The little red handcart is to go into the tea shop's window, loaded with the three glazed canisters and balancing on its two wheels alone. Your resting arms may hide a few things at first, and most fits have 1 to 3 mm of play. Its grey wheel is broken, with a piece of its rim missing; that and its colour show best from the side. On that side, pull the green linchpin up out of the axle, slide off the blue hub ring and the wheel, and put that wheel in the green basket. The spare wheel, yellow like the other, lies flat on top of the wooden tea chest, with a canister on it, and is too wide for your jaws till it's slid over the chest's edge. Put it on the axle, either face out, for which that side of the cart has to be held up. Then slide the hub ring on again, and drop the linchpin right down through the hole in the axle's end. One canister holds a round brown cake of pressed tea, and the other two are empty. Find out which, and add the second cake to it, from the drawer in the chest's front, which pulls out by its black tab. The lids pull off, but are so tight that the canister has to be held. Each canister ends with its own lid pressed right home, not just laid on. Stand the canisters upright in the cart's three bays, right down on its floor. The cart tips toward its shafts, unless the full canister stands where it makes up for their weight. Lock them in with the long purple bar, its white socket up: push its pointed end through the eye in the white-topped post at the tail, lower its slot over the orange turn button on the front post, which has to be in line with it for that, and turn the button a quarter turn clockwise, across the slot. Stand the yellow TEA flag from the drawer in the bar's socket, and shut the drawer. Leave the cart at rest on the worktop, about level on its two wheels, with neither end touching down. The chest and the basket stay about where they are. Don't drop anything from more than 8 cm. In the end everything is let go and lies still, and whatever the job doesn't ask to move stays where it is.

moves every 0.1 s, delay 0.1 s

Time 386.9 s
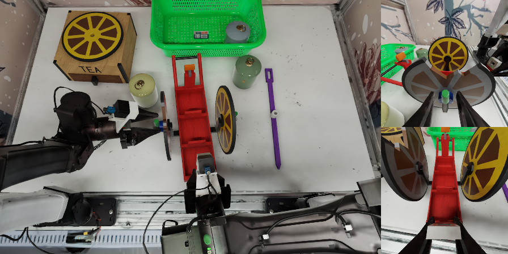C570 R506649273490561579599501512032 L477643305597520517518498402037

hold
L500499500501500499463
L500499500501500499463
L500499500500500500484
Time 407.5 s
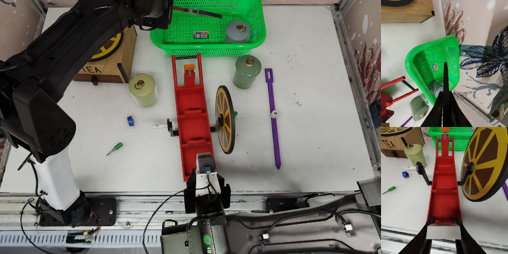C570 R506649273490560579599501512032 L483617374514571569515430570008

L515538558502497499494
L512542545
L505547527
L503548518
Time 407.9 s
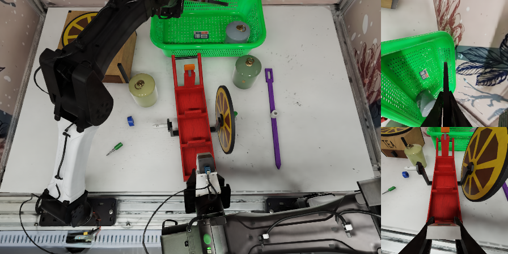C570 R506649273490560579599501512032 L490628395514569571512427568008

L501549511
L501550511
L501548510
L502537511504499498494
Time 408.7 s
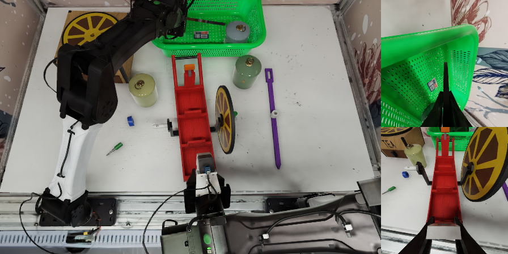C570 R506649273490560579599501512032 L491648396513570570513429569008

L498509505
L498509505
L498509504
L498508503
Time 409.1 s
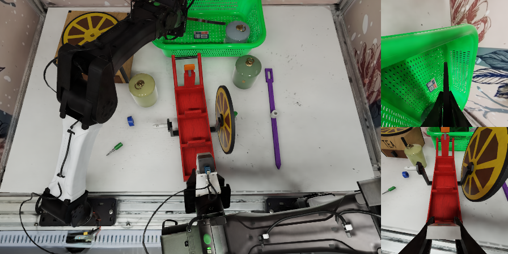C570 R506649273490560579599501512032 L491648397513569571512428568008

L498507502
L499507501
L499507500
L499507500
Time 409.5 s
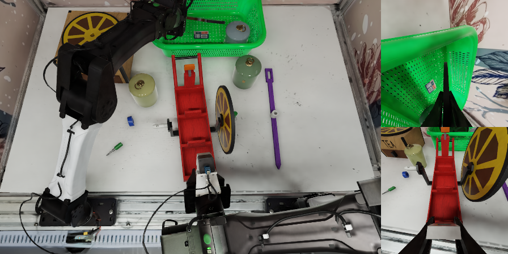C570 R506649273490560579599501512032 L490648398513569572511427568008

L499506499
L499505498
L499505498
L499505498
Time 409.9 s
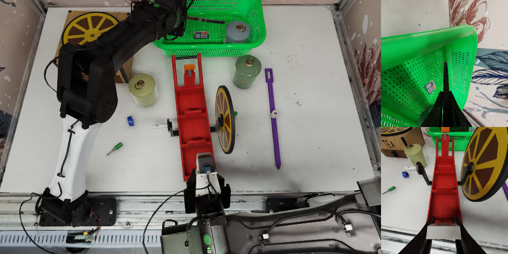C570 R506649273490560579599501512032 L490649398513568572511427567008

L499505498
L499505498
L499505498
L499504498
L499505498
L499504498
L499504498
L499504498
L499504498
L499504498498500501530
L499504498498500500530
L500502499499500500522
L503487503503501497500
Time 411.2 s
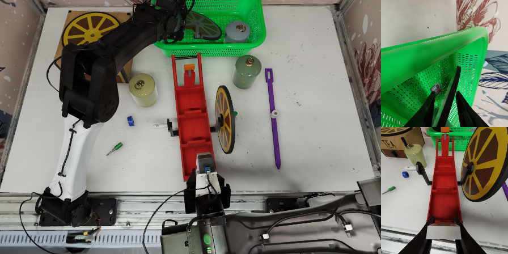C570 R506649273490560579599501512032 L489654397510572568513431571035

L505478506505501496500
L505478506506501496500
L503470498506501496500
L501463489505501496500
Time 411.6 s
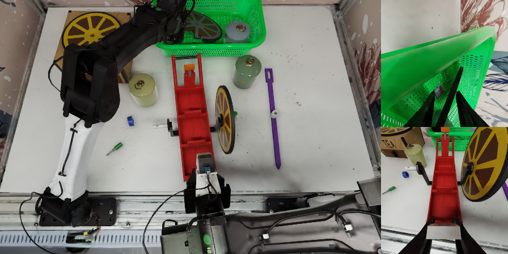C570 R506649273490560579599501512032 L489655396510573568513431572036

L499458479504501497500
L500450476505501497500
L490449475504506504534
L481453474503512511534
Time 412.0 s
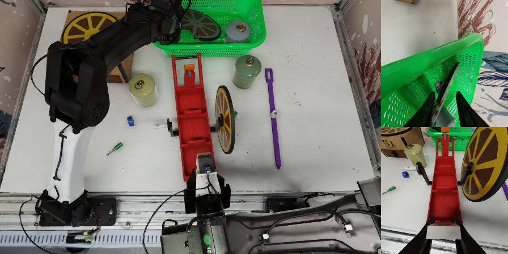C570 R506649273490560579599501512032 L486648391510572568513431571043

L465458470500522522519
L452462466498529531500
L439466468496532535500
L432467471496534537500
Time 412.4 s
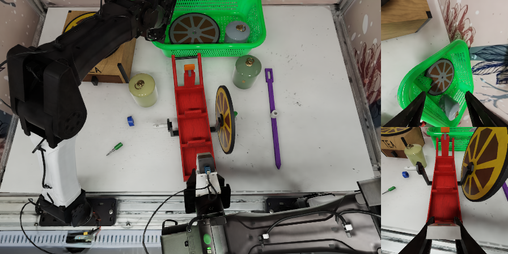C570 R506649273490560579599501512032 L476635383510573568538434565069

L433473476496535534500
L435480479495535532500
L436491482494538532500
L436498484494541533500
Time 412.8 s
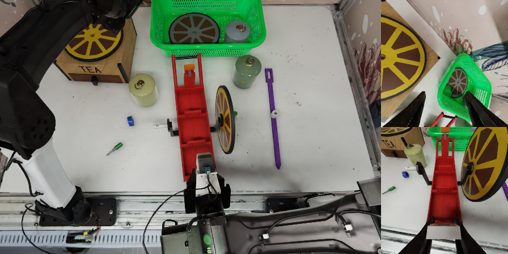C570 R506649273490560579599501512032 L452625379505576565571452551069

L439506484493544533500
L443509484494546533500
L454508485495543529500
L464506486496540525500
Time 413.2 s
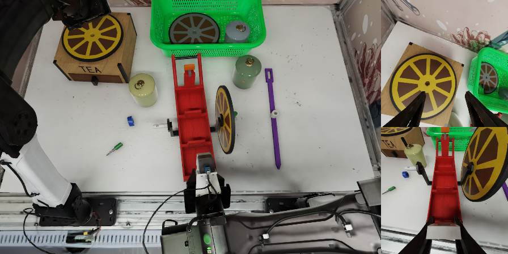C570 R506649273490560579599501512032 L428627378502582557595481524069

L483500490498530517500
L498497492500521510500
L506496494500513504500
L507495494500508501500
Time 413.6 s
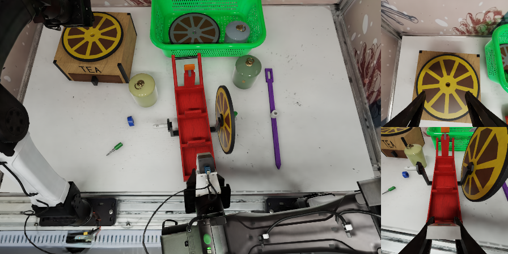C570 R506649273490560579599501512032 L419629376502584554600498501069

L507493496501506500500
L507493496501505500500
L505493496501503499500
L503494497
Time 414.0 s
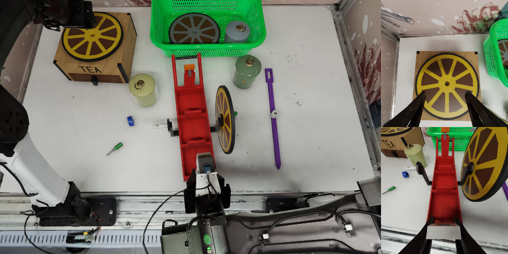C570 R506649273490560579599501512032 L419628376503584554600499496069

L502497498
L501501499
L501503499
L500503500
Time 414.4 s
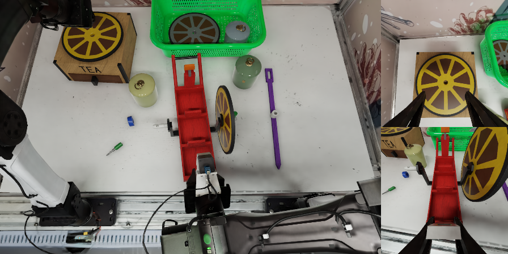C570 R506649273490560579599501512032 L420627375505583555600498494069

L500502500
hold
hold
L501508516500499500518
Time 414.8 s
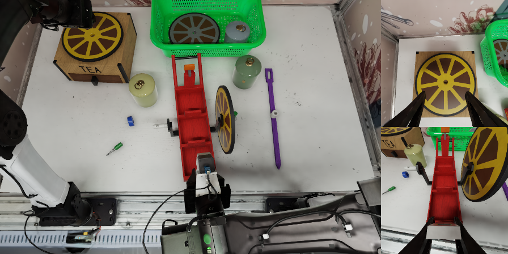C570 R506649273490560579599501512032 L420627375505584554600498494069

L502515531500499500518
L503522547501500500510
L503530555
L503533552
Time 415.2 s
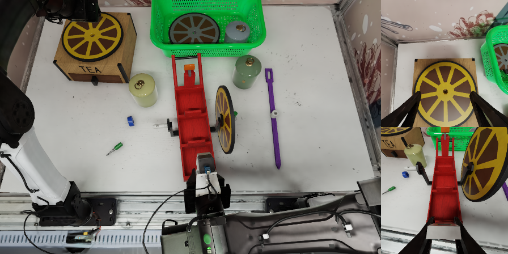C570 R506649273490560579599501512032 L421629383505583556600498494086

L502528548
L502523539
L501521533
L500518520
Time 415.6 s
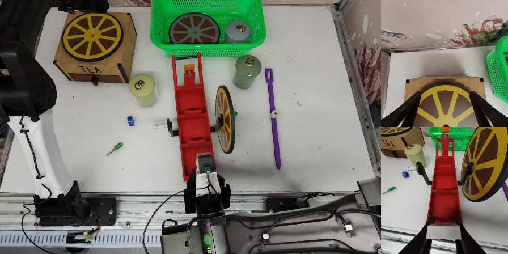C570 R506649273490560579599501512032 L422636398506582557600498493086

L500517509498498500500
L500521501497498500500
L500524501498498500500
L500523502
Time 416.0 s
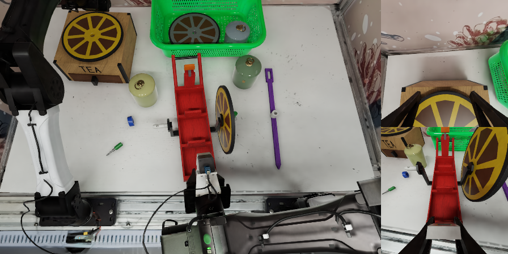C570 R506649273490560579599501512032 L422640401506583555600498493086

L499518505
L499511508503498500500
L500513504
L500511501
